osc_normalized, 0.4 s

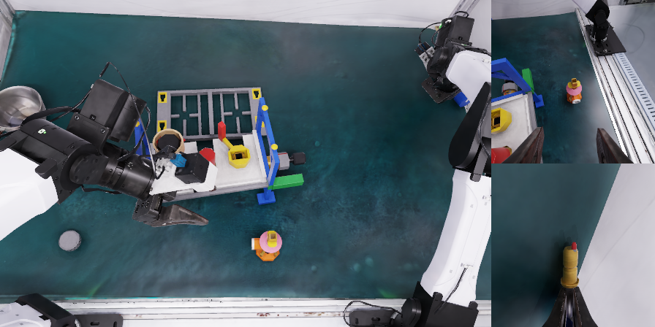R 548 -544 17, 27 -63 -73, 27 -68 69, 8. L 179 58 196, -15 -82 -56, -98 19 -1, 49. Camera -14 21 724, 44 -5 -90, -2 -100 5

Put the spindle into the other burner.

[-0.003, -0.001, 0.000, 0.000, 0.000, 0.000, 0.93, 0.000, 0.000, 0.000, 0.000, 0.000, 0.000, -0.07]
